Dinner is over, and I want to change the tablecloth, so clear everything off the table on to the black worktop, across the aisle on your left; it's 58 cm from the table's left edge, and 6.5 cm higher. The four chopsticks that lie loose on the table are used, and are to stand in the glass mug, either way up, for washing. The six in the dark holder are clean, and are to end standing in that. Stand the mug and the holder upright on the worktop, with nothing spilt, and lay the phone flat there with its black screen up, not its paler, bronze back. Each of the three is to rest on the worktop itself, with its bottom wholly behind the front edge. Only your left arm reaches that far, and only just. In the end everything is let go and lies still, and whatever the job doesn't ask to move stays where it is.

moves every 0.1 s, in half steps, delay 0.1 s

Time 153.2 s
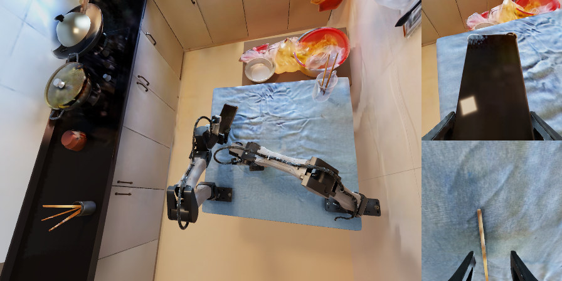C567 R487752294505600504498496600041 L446740342533558574591500459081

R508516474490496490500
R508512474490496491500
R508508476492496491500
R506504479493496493500
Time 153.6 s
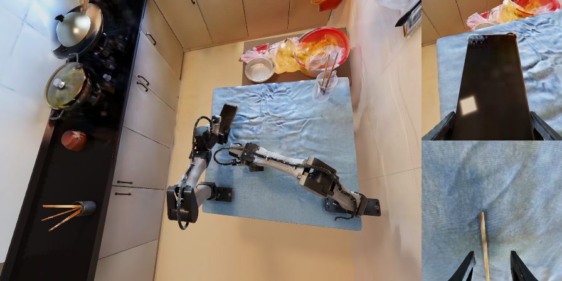C567 R487754293507600503498497600041 L446740342533558574591500459081

R506504479493496493500
R509504480493496493500
R507502481495496493500
R507502481495496493500
R507502481495496493500
R509502480495496493500
R509500480495496493500
R509500482495498495500
R510500486495498495500
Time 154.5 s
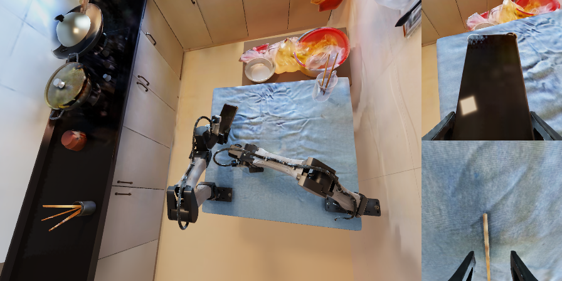C567 R487754292507600503497498600041 L446740342533558574591500459081

R510500488495498495500
R510500486495498495500
R510500486495498495500
R510500488495498495500
R510500488495498495500
R510500488495498495500
R510500486495498495500
R510500486495500495500
R510500488495500495500
R510500488495500495500
R510500488495500495500
R508500488495500495500
R508500488495500495500
R507500491
R505500493
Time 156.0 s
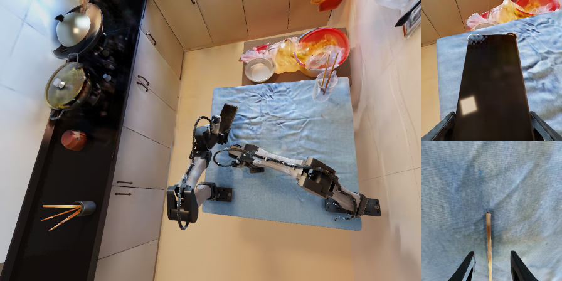C567 R488755291509600501497499600041 L446740342533558574591500459081

R503498495
R501498496
R501498496
hold
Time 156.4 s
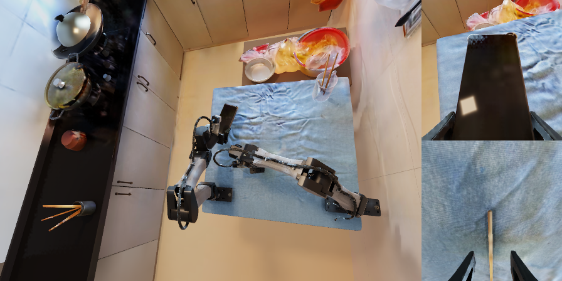C567 R488755291509600500497500600041 L446740342533558574591500459081

L498498502
L490494512500496500490
L474488527500490500490
L455482544498482500490
L433484556496476501490
L411488564492468499490
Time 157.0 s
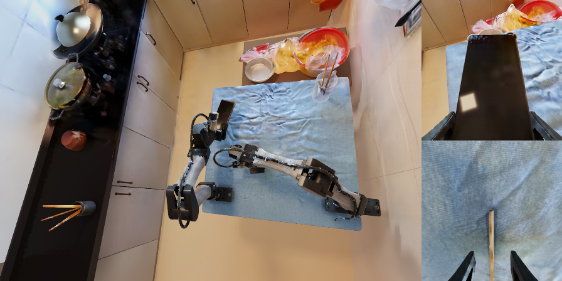C567 R489754291510600500496500600041 L441734349529554579593502464081

L392490567488462500490
L370492571486458498490
L348490573486452498490
L325494568486448498490
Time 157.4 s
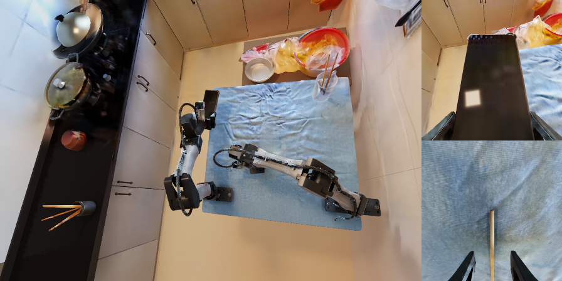C567 R489754291510600500496500600041 L423726363514553583598501483081

L305498560485444496490
L287504547485442496490
L268508532485438494490
L252514512485436494490
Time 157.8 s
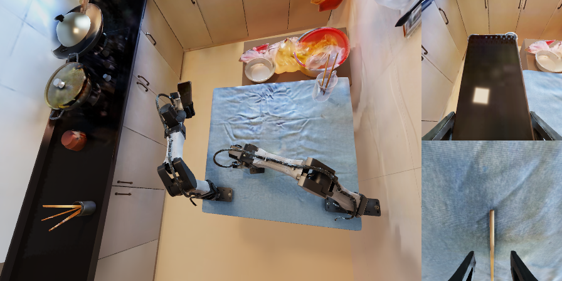C567 R489754291510600500496500600041 L389720375490553584599501512081

L241518490485436493490
L232526463485434493490
L227534435484434491490
L231542408486432490490
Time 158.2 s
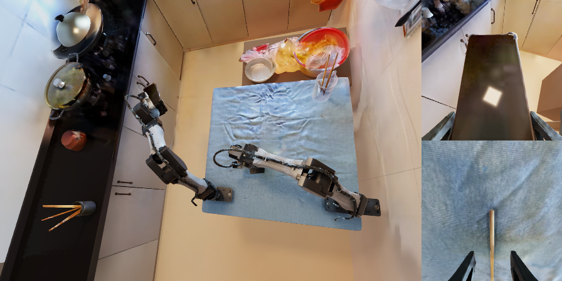C567 R489754291510600500496500600041 L345716374463553576590500544081

L236550381486434488490
L250558356487434486490
L265562333487436486490
L284568314489436486490
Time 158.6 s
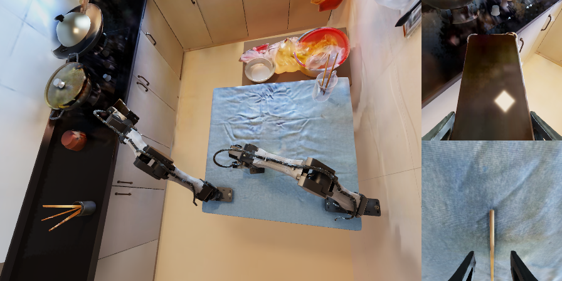C567 R489754291510600500496500600041 L301717355440553560570500571081

L305572300489438486490
L328576292491440485490
L352580290491444485490
L377580292493446485490
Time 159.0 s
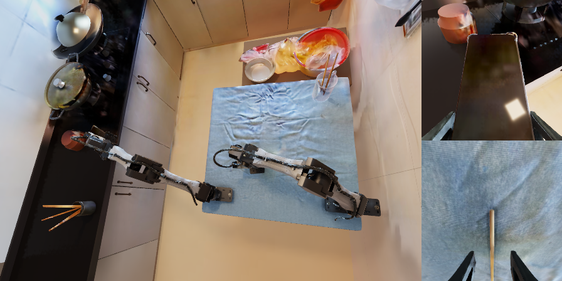C567 R489754291510600500496500600041 L269721323425553539545499589081

L400580298493450485490
L423578308495454485490
L442576325495460485490
L460572347495464485490
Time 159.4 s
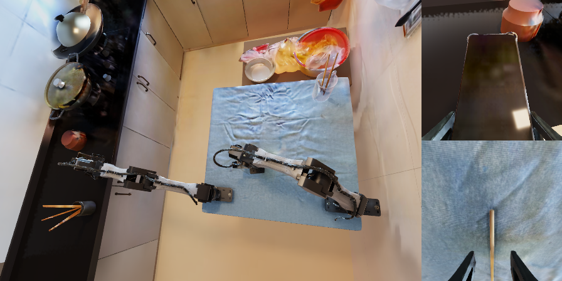C567 R489754291510600500496500600041 L253726292418554521524499597081

L474568375496470487490
L486564405496476487490
L493558438498484486490
L498552466498488488490
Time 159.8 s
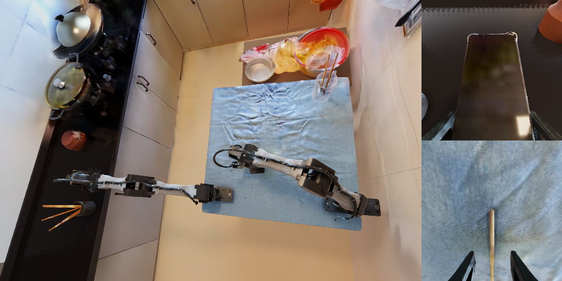C567 R489754291510600500496500600041 L249729276417555511512499599081

L503548481498492488490
L506548485496494489490
L506548485496494489490
L506550485496494489490
L506548485496494489490
L506550485496494489490
L506548485496494489490
L506548485496494489490
L506550485496494489490
L506548485496494489490
L506548485496494489490
L506548485496494489490
L506550485496494489490
L506548485496494489490
L506548487496494489490
L506548487496494489490
L506548487496494489490
L506548487498494488490
L506548487498494488490
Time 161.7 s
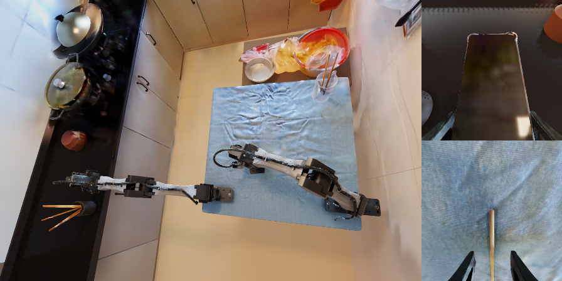C567 R489754291510600500496500600041 L248729275417555510511499599081

L506546489498494488490
L504542489498496490490
L504538489498496490490
L505536491498496490490
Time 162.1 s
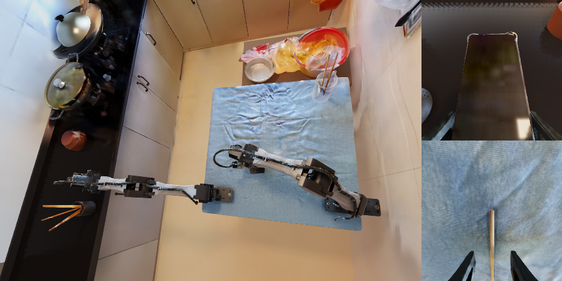C567 R489754291510600500496500600041 L249731275418556509511499599081

L505532491499496492490
L503528491499496494490
L503522491499496494490
L502522489499496494490
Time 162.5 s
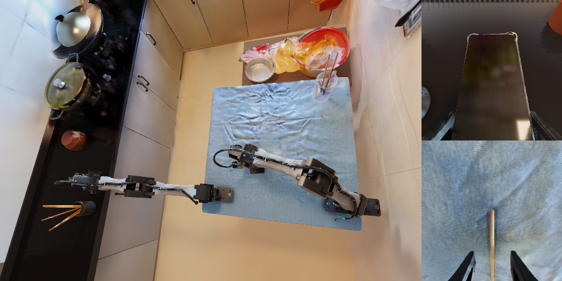C567 R489754291510600500496500600041 L249732275419558509511499599081

R498504500 L500528490499496494490
R496510499 L499532492497496496490
R491518497 L496546490497496496490
R487526498 L494560491
R487530496 L493570493
R487532496 L489572494
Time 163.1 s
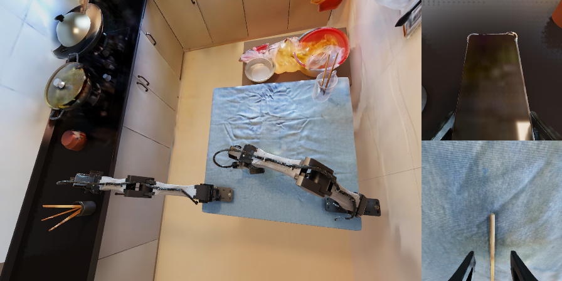C567 R488757290511599500496501600041 L249737275420559509510499599081

R491534497 L489568494
R498538498 L491564493
R504544497 L495556493
R503546495 L495550493
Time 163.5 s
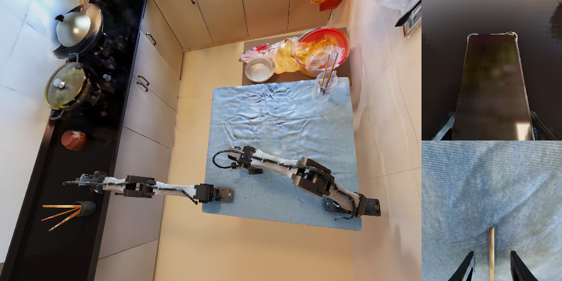C567 R486761290509600500496500600041 L249745275420560509510499599081

R504536497 L495544493
R504528497 L497548492
R504520497 L501552494
R504520497 L505558493499498492490
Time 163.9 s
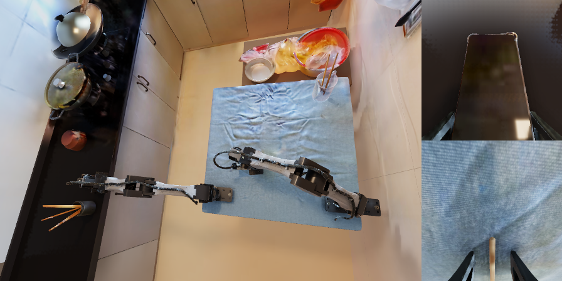C567 R486764290510600500496500600041 L247746275417556509510500599081

R504520497 L509558492500498490490
R504520497 L509558492500498490490
R504520497 L509560492500498488490
R504520497 L509560492500498488490
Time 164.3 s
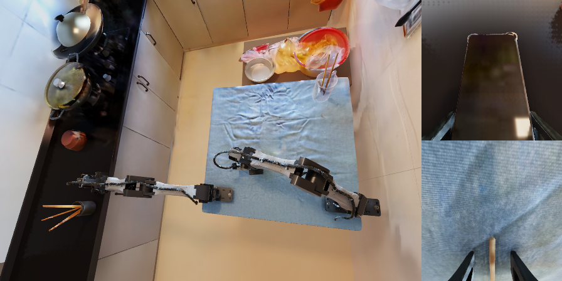C567 R486764290510600500496500600041 L247746275417555509510500599081

R504520497500500500460 L511560492498498488490
R504518497500500500460 L511560492498496488490
R507518493498500498480 L511560492498496488490
R509518494 L511560492500498488490
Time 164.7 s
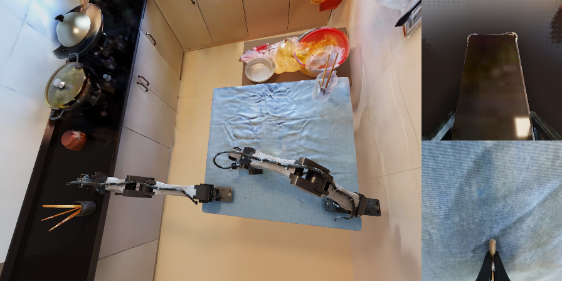C567 R486764291508600501496499600004 L246746275417555509510500599081

R507516495 L511560492500498488490
R509516494 L511560492500498486490
R507516495 L511560492500498486514
R509516494 L511558492500498488513
R509504494 L511558492498498488512
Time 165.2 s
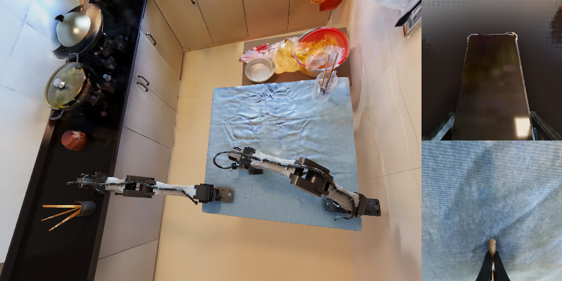C567 R486764291508600501496499600004 L246745275416554509510500599092

R509490494 L513560492500496486500
R512462500500502500496 L515564491499496484500
R517432503500504502496 L517568493499498482500
R513432506 L517566491499498482500
